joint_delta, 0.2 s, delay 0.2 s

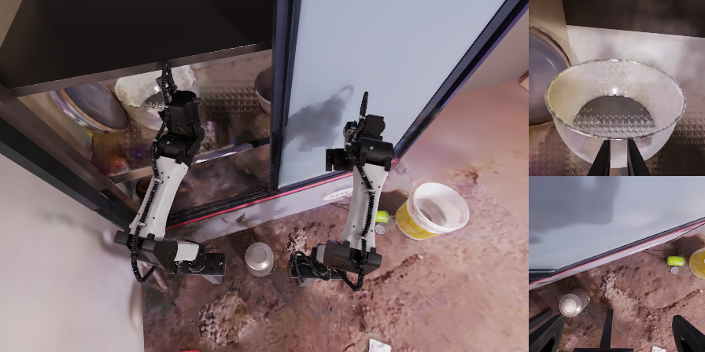R joints -13 76 99 -84 -6 -11, 272 -275 760, 49 -2 -87, -1 -100 1, 94. L joints -12 76 91 -26 -47 -11, 381 270 906, 81 57 -13, 58 -82 5, 14. Camera -173 -33 1393, 52 2 -85, 3 -100 0

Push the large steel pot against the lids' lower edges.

R500500500500500500501 L435587555489414472495
